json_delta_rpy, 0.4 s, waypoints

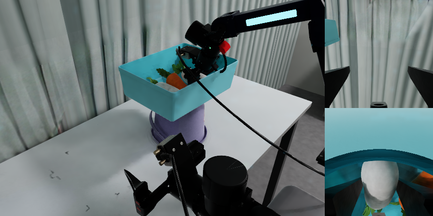R 479 -166 203, 45 -11 -89, 1 99 -12, 54. L 246 264 261, 100 5 -3, -5 100 -6, 96. Camera -70 522 648, 61 -58 -54, -69 -72 -1

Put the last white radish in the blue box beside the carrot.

{"right": {"position": {"x": -20.9, "y": -4.3, "z": 79.9}, "rotation": {"roll": 3.3, "pitch": -4.3, "yaw": 0.0}, "grip": 0.57}, "left": {"position": {"x": 0.0, "y": 0.0, "z": -0.1}}}
